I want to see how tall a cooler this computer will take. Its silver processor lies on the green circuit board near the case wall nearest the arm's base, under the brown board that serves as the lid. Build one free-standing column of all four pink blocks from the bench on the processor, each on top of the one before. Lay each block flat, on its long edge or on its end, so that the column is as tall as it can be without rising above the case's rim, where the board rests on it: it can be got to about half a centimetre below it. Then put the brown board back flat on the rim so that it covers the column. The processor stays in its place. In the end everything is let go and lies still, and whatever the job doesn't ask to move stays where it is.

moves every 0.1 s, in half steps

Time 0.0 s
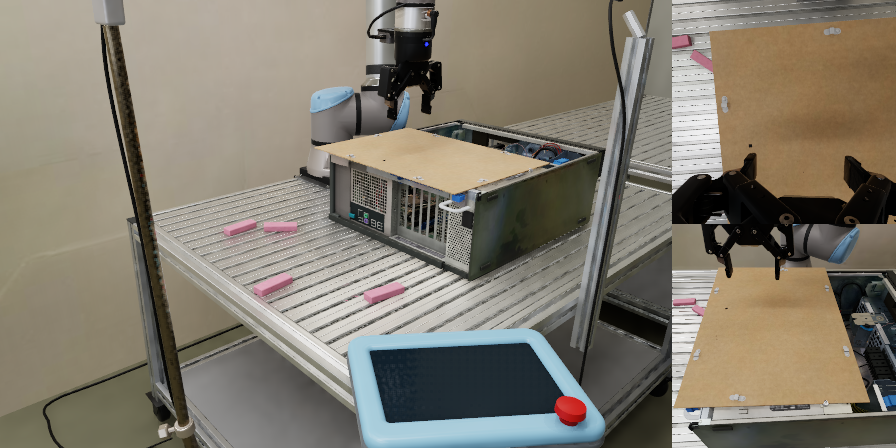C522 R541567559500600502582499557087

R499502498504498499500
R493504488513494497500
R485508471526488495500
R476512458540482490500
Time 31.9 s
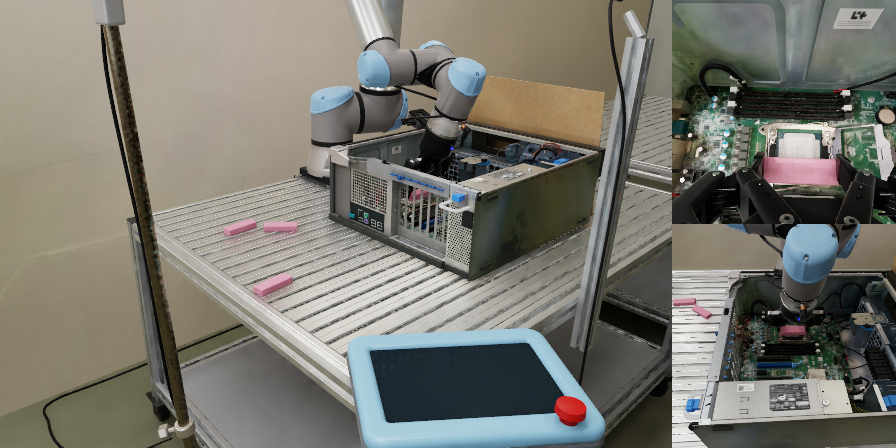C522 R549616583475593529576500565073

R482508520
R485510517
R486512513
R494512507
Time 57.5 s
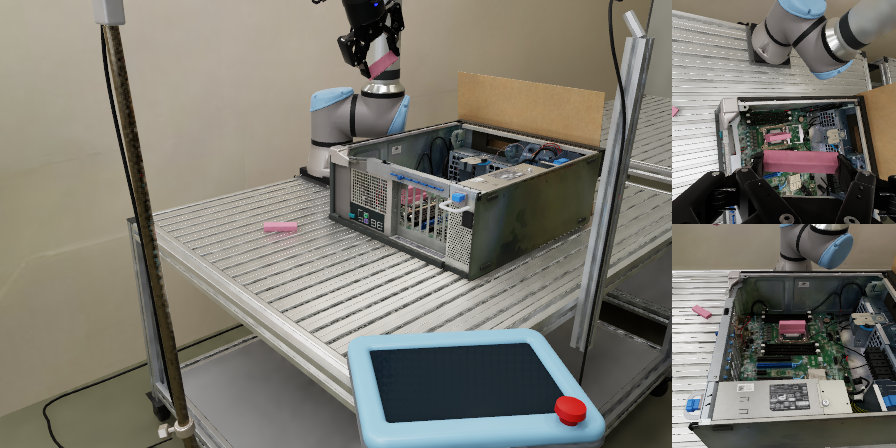C522 R526540562528584546575451544073

hold
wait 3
R506514500503498503490
R523552498511494513490
R549608501521488531490
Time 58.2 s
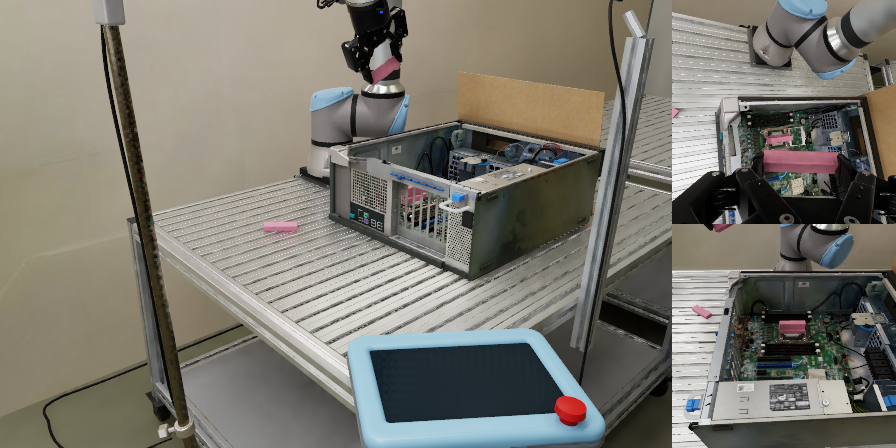C522 R528545562522584550577453544073

R574656508527480545490
R591686523526474557490
R596698541520470564490
R594696557510468567490
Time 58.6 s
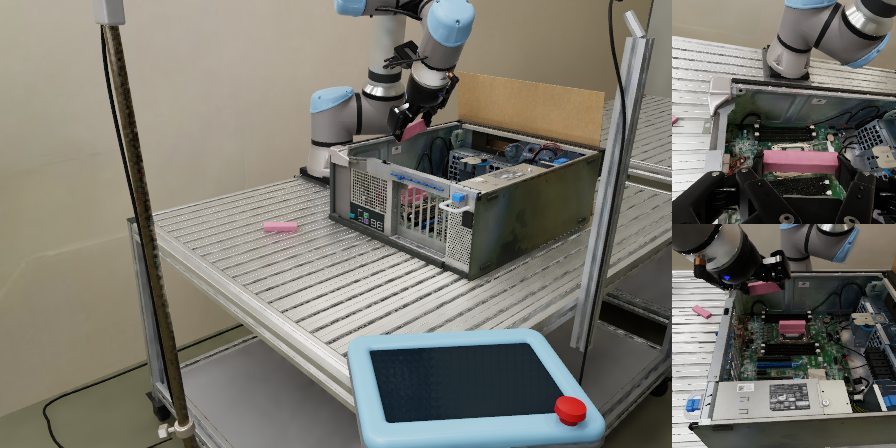C522 R544578567483576562582476552073

R579674566504468561490
R560638560497474549490
R534586543496482530490
R515540521498492514490
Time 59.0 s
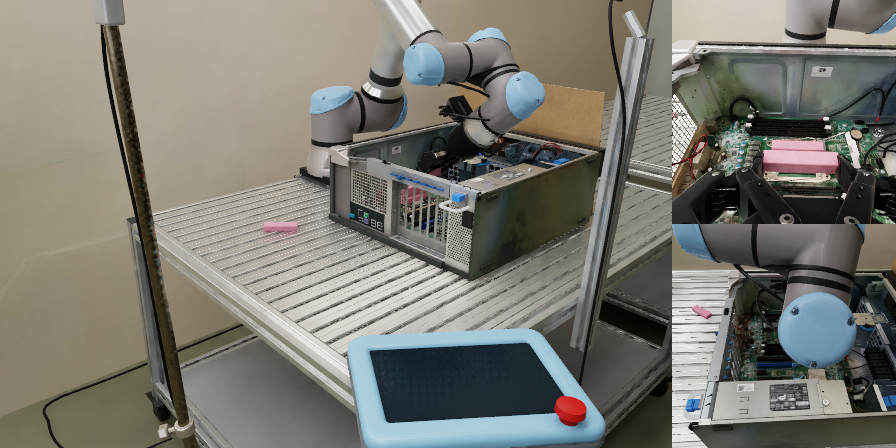C522 R555601576454568557577499564073

R503510505
hold
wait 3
R493504509
R487508515
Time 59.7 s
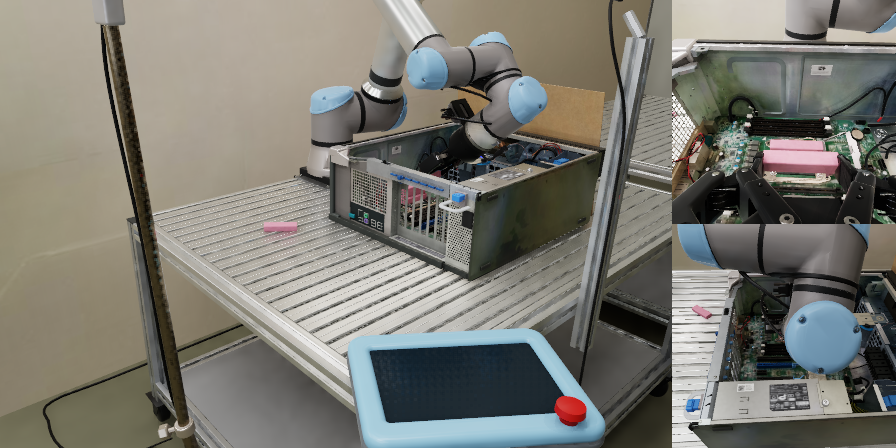C522 R554602577453567557577499564073

R482508520
R483508518
R482508520
R482508520
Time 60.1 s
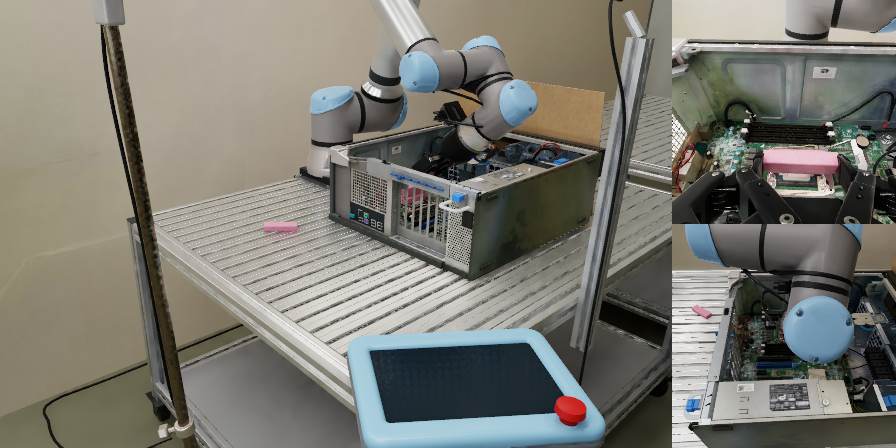C522 R551604581453567557577499564073

R482506520
R482508520
R484510518
R487512515
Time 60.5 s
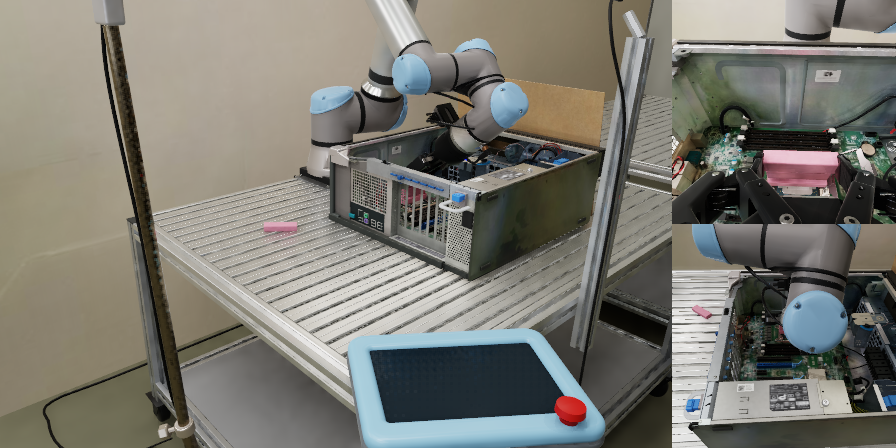C522 R548606584453567557577499564073

R493510509
R497510503
R500508500
R500508500
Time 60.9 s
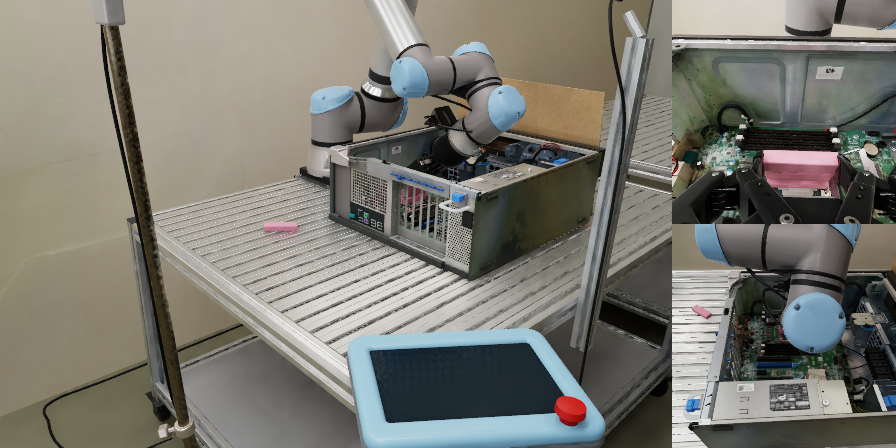C522 R548608585453567557577499564073

R499506502
R498502501
R498502501500500500514
R500500500500500500512
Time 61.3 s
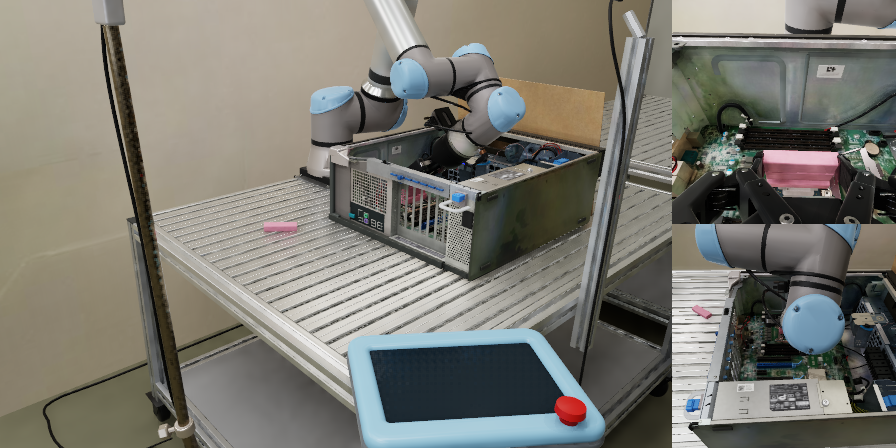C522 R548608585453567557577499564076

R500500500500500500512
R500500500500500500507
R506492493
R510482488
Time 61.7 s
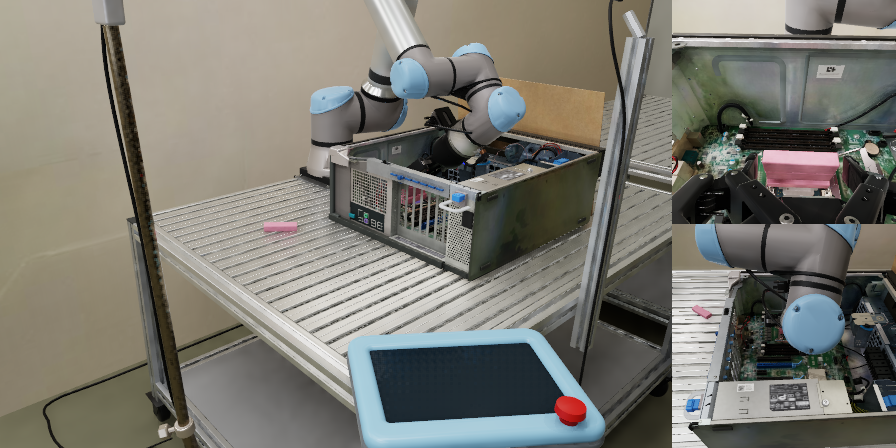C522 R548607584453567557577499564085

R515476483
R511482489
R511482489
R512480487
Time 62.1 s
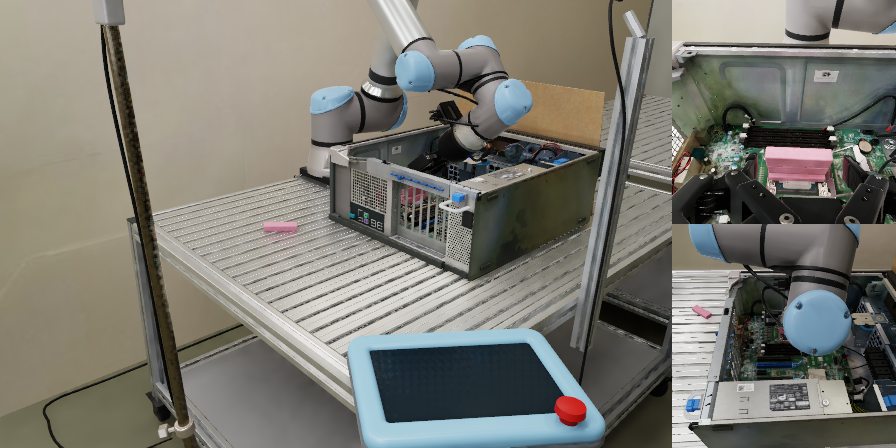C522 R550604582453567557577499564085

R515476483
R512484487
R506492493
hold
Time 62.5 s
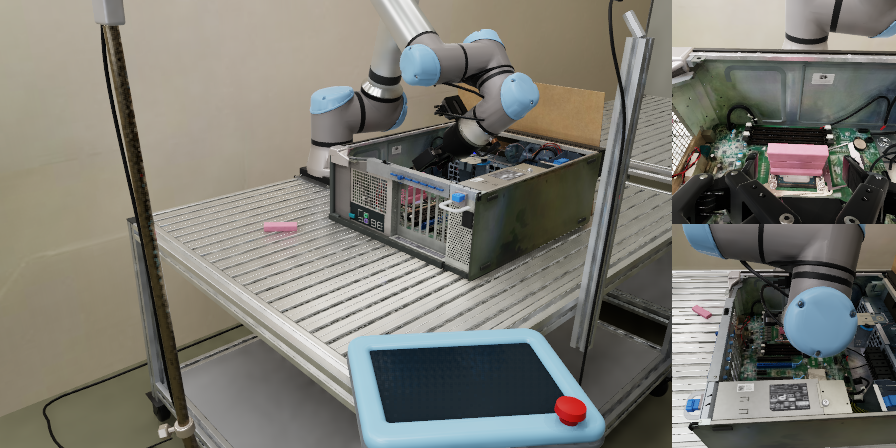C522 R552601580453567557577499564085

hold
hold
R496490493501502496500
R484460477502504486500
R465418455502506471500
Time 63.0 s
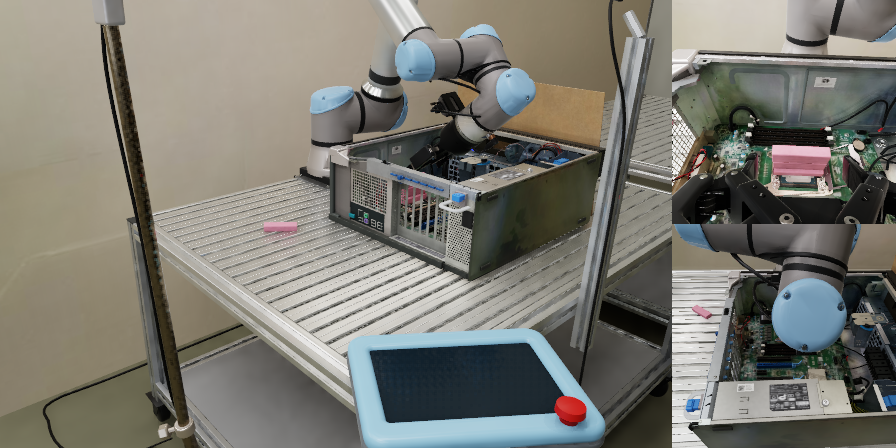C522 R550597577457569558577495563085

R448380440499506458500
R432358437497506451500
R423350447493504452500
R423358462489502457500
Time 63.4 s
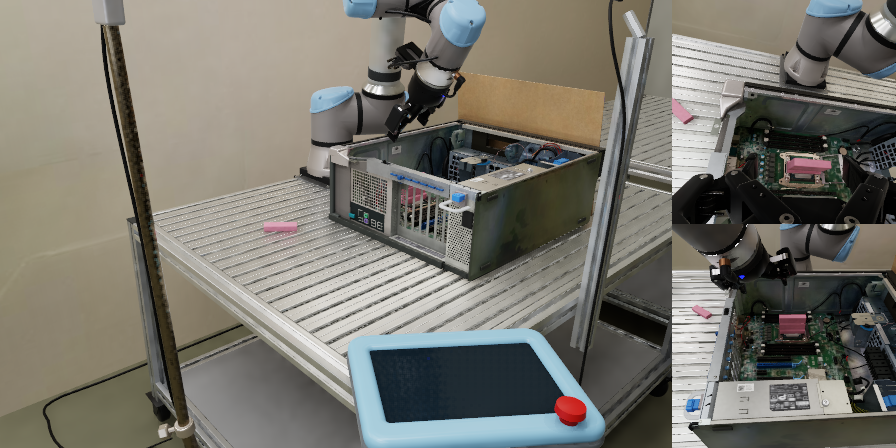C522 R538572567481580558575474561085

R436382478487502465500
R457422490490500476500
R482464497494500490500
R496490499
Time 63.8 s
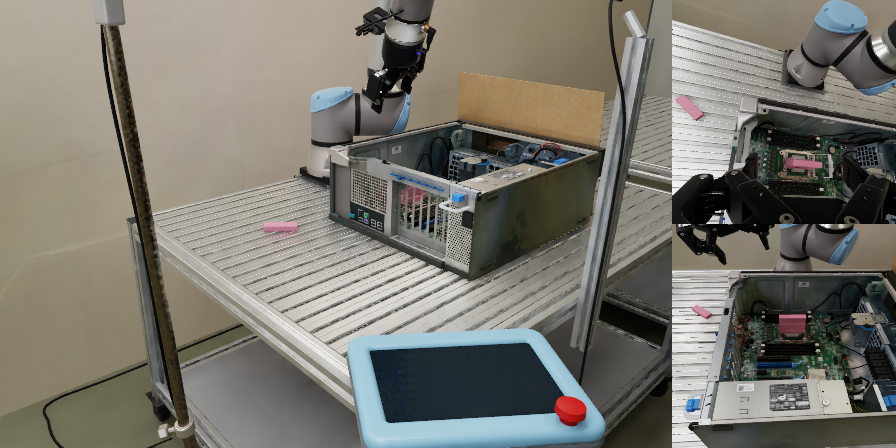C522 R531559565492584553571467562085

hold
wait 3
R498502499
R493508496501498496500
R486516492503498490500
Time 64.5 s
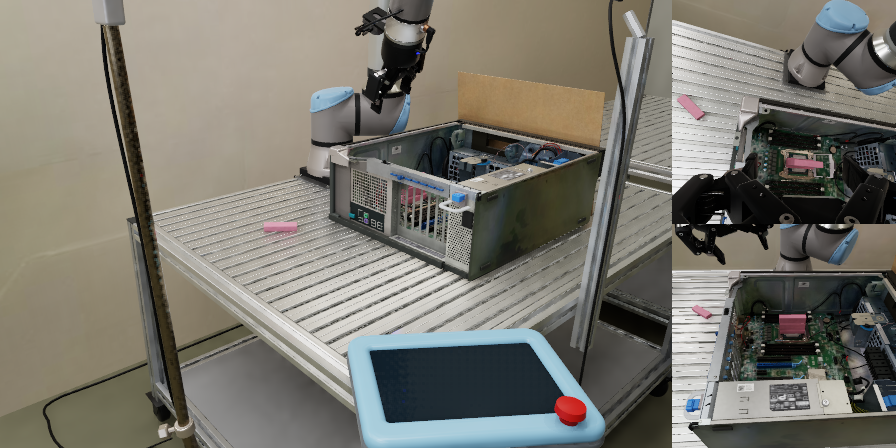C522 R530560564493584553570467563085

R479524488504496485500
R473534484503496480500
R467540483503494476500
R460548480502492471500
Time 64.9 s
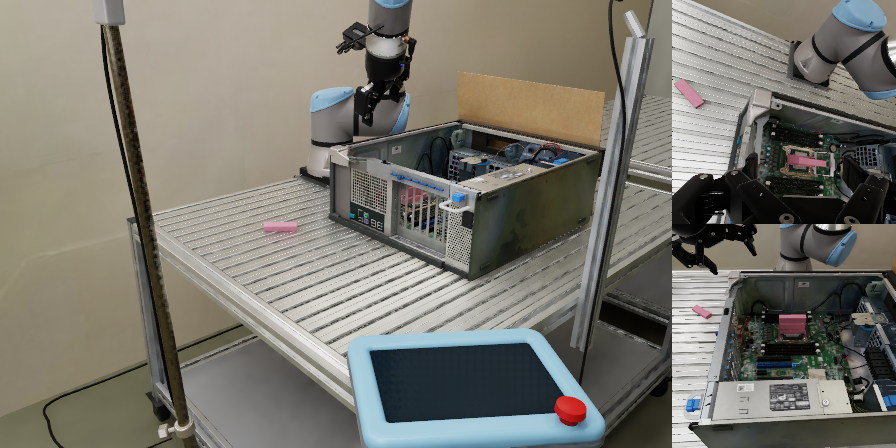C522 R525565561502584555563457564085

R454552479500492469500
R446558477499490466500
R441560479498490464500
R437564480494490461500
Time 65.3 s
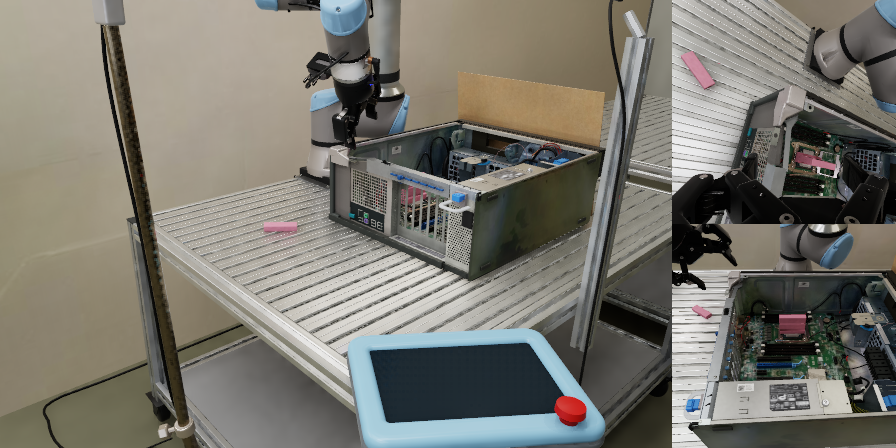C522 R515575557517583554548445569085

R434566484491490458500
R432568485487490457500
R429568488483490458500
R427568492478492459500
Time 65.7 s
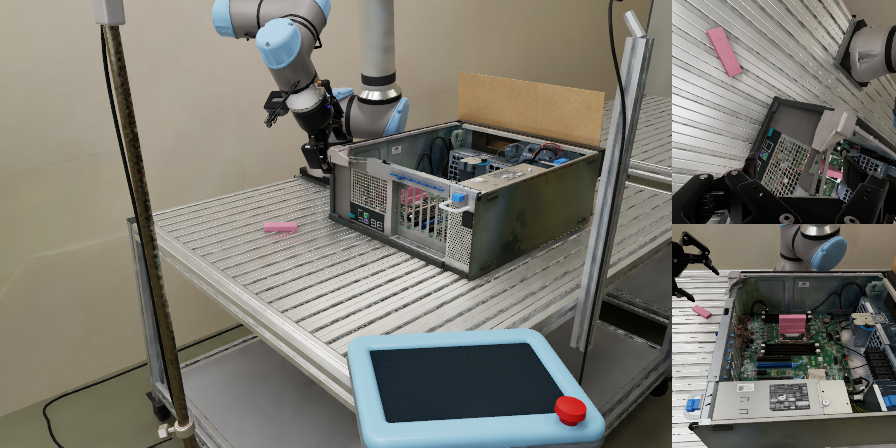C522 R502587555535580548528442576085

R426566496476490460500
R427566500471490461500
R429564503470492465500
R432562506468494466500
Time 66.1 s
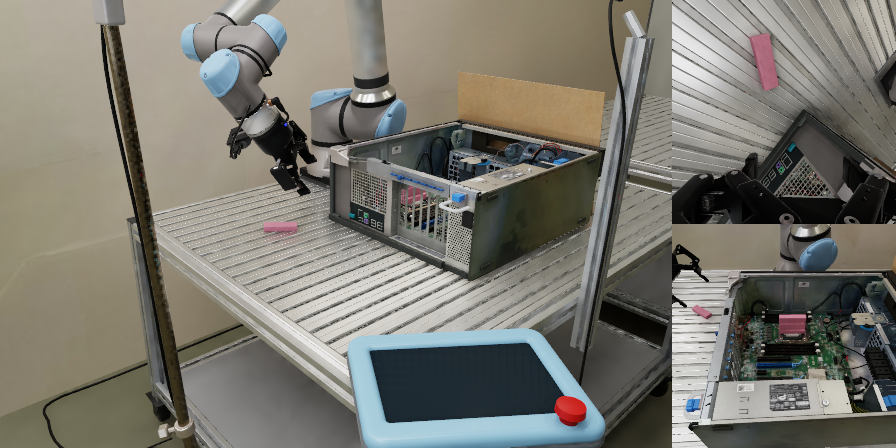C522 R488599555552578536510452587085

R433558508467494470500
R437554511464492473500
R440550512465494478500
R446546514466494480500
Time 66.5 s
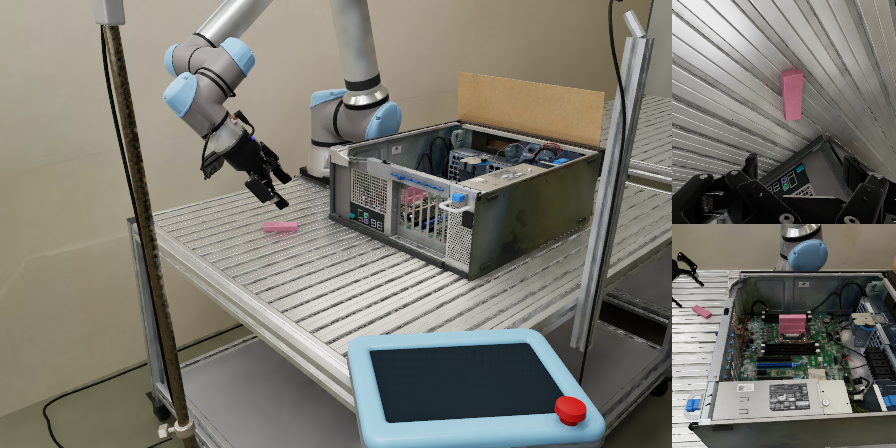C522 R477609556563575521500472596085

R452542516467496483500
R456538515469496485500
R463532513472498488500
R470528512477498492500
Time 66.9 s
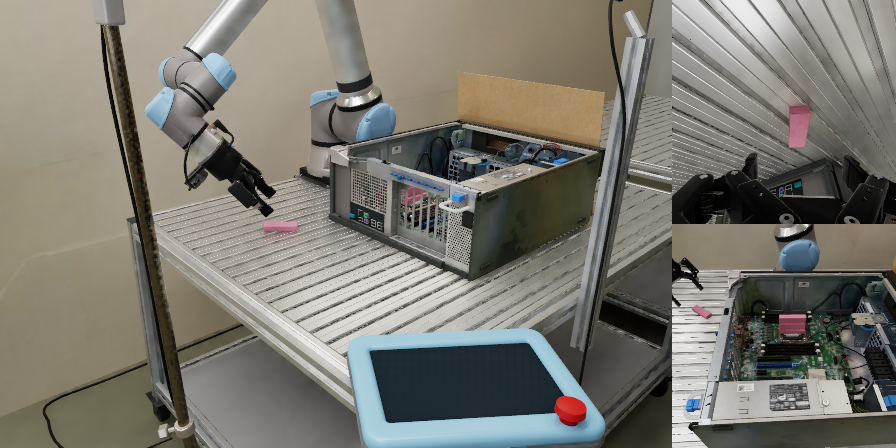C522 R468615559569572509496492600085

R476522510481500495500
R483516508487500496500
R491510504492500498500
R497506503
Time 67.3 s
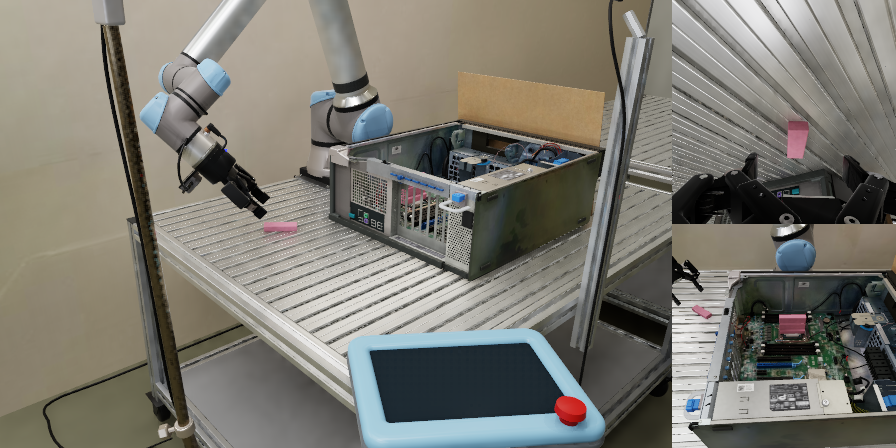C522 R465617560570571503496500600085

hold
hold
hold
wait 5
R506508500500500500464
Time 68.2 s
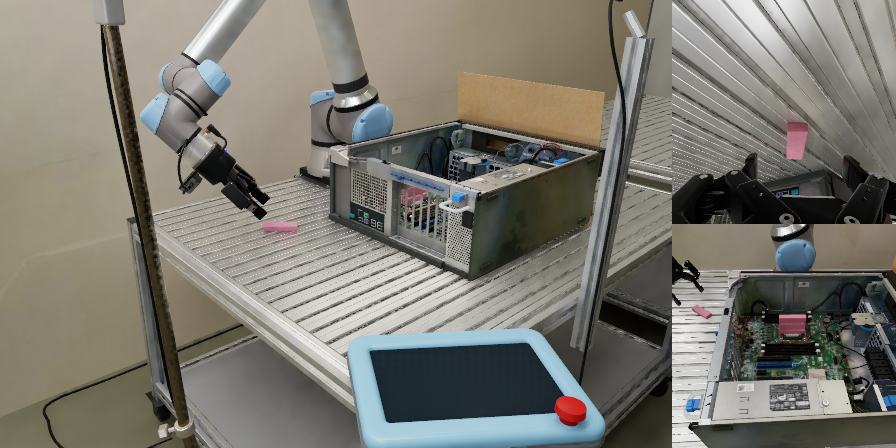C522 R465618560570571503496500600085

R513518499500500500464
R519524499500500500465
R519524499500500500481
R513516497
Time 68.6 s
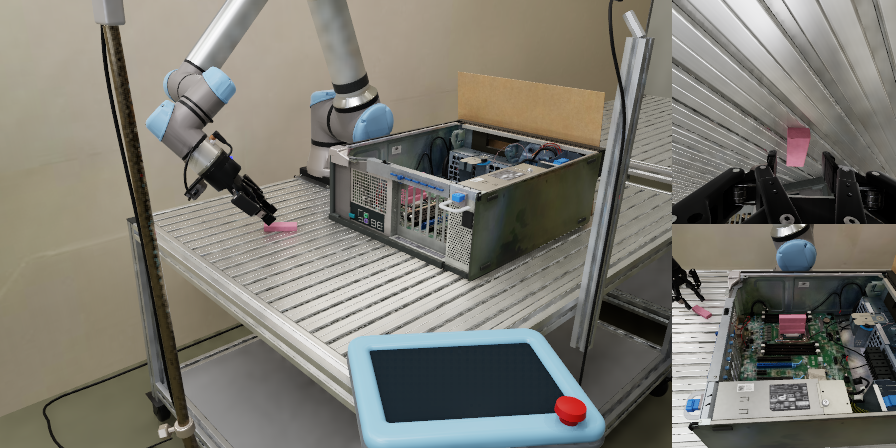C522 R468622560570571503496500600049

R511514499
R511514499
R513516499
R511512499
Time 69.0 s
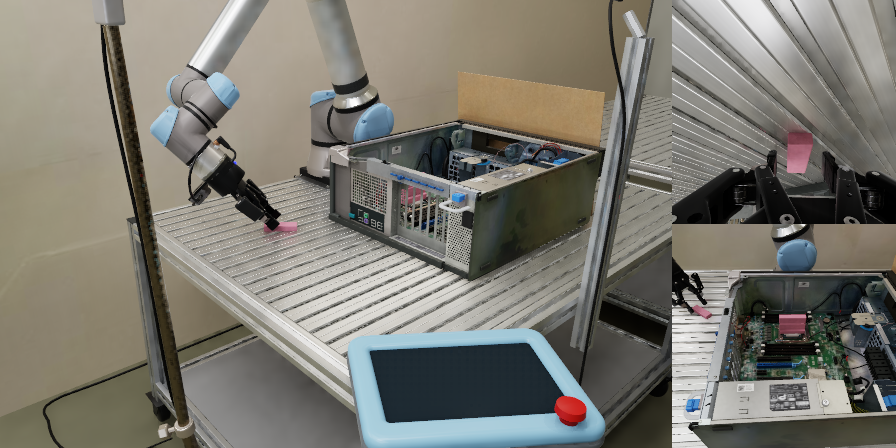C522 R470625560570571503496500600049

R509508498
R509506498
R509506498
R506504500500502500460
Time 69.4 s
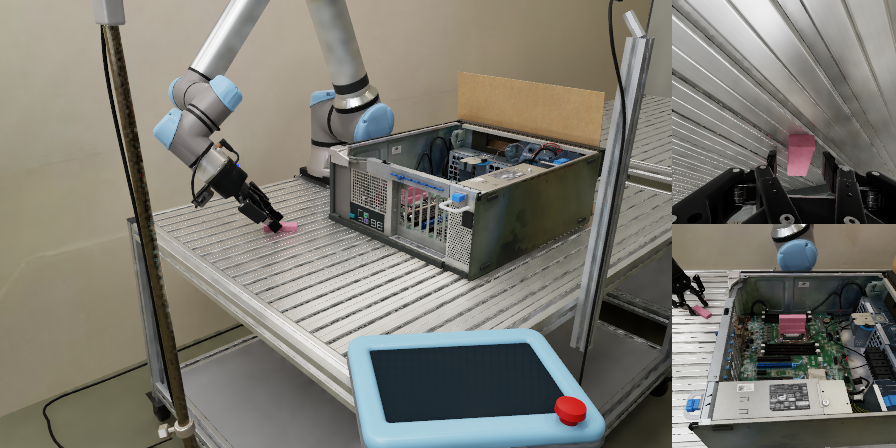C522 R471626560570571503496500600049

R504502499500502500460
R502500501500500500460
R501500498498500499468
R500500500498500499477
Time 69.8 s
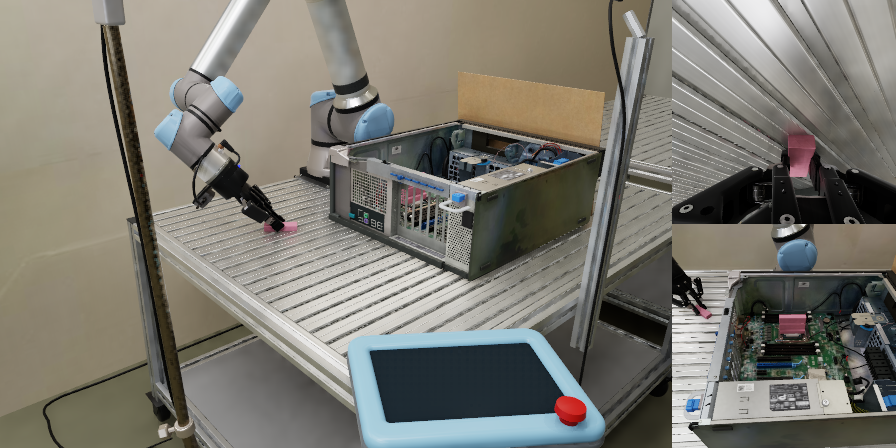C522 R472626560571571503496500600023

R499500498500500500477
R498500499500500500477
hold
R500488500
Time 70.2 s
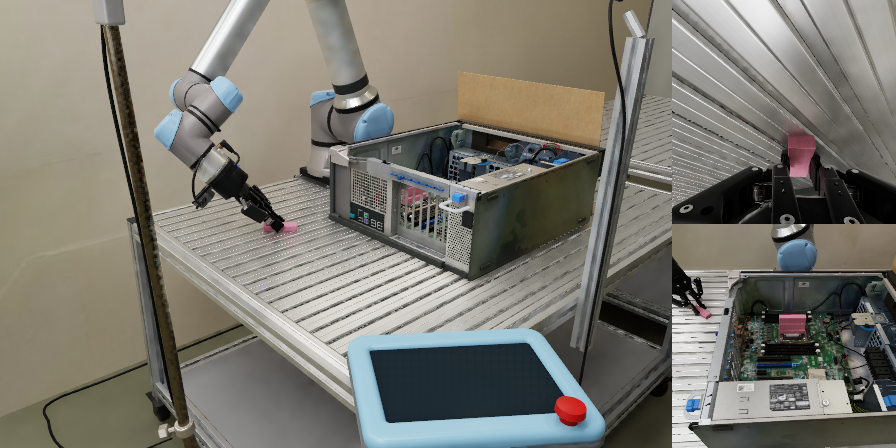C522 R472626560571571502497500600023

R500476500
R500464500
R498464499
R498474499
